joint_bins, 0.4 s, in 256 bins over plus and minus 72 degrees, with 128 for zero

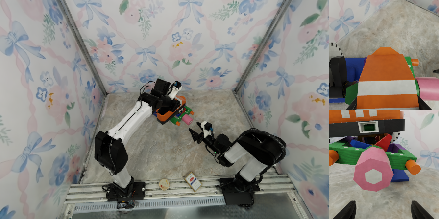R joints 35 98 10 88 -1 0, 300 -93 145, 81 59 -1, 59 -81 -1, 66. L joints -31 96 93 -38 11 10, 389 28 278, 51 -56 -65, -73 -68 0, 58. Camera -123 113 859, 62 -3 -78, -5 -100 1

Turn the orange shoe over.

128 128 128 128 128 128 180 128 123 131 128 129 127 47
